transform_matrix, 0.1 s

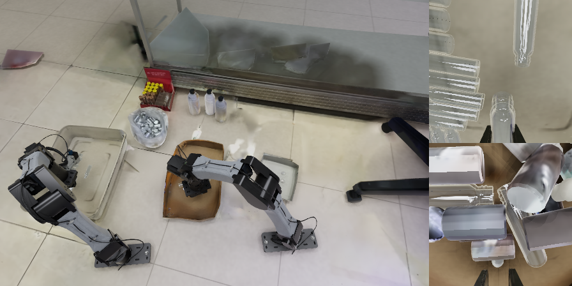R 213 21 29, -1 0 -100, 26 -96 0, 19. L 287 545 54, 3 4 -100, -19 -98 -4, 16. Camera -143 -40 989, 52 -2 -85, -8 -100 -2
right matrix: 0.965 0.263 -0.012 0.213 0.263 -0.965 -0.004 0.021 -0.012 0.001 -1.000 0.029; gripper: 0.019
left matrix: 0.980 -0.194 0.032 0.287 -0.195 -0.980 0.035 0.545 0.025 -0.041 -0.999 0.054; gripper: 0.016

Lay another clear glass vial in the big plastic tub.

right matrix: 0.961 0.276 -0.006 0.217 0.275 -0.961 -0.008 0.021 -0.008 0.006 -1.000 0.020
left matrix: 0.981 -0.195 -0.005 0.275 -0.195 -0.981 0.001 0.534 -0.005 0.000 -1.000 0.024; gripper: 0.009
